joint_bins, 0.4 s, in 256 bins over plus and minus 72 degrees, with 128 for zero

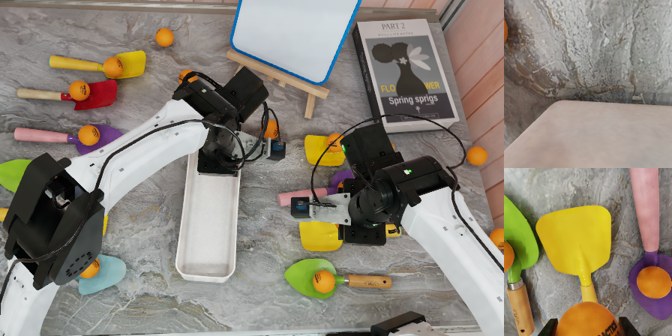R joints 17 73 54 -65 1 -68, 210 -241 105, 9 2 -100, 99 -8 9, 39. L joints -44 129 111 -61 -1 52, 349 -31 61, 14 -13 -98, -98 9 -15, 50. Camera -4 0 856, 38 -10 -92, -4 -100 9

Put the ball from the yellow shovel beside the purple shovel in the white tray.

128 128 128 128 128 128 96 128 116 133 111 128 128 135
